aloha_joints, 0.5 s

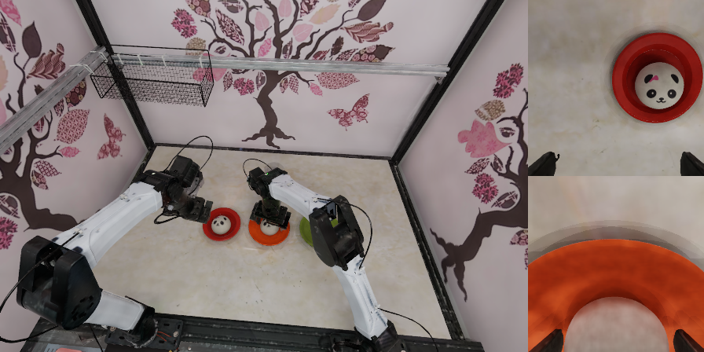R joints 39 136 113 -69 0 53, 351 -22 25, -3 -2 -100, -25 -97 2, 83. L joints -16 85 68 -56 -2 -8, 309 223 139, 29 -4 -96, -13 -99 0, 93. Camera -83 -21 805, 65 4 -76, 7 -100 1
[-0.275, 1.487, 1.195, -0.985, -0.029, -0.138, 0.99, 0.675, 2.365, 1.976, -1.206, -0.003, 0.926, 0.89]

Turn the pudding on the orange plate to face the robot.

[-0.275, 1.487, 1.195, -0.985, -0.029, -0.138, 1.00, 0.694, 2.080, 1.804, -1.133, 0.033, 0.344, 1.00]
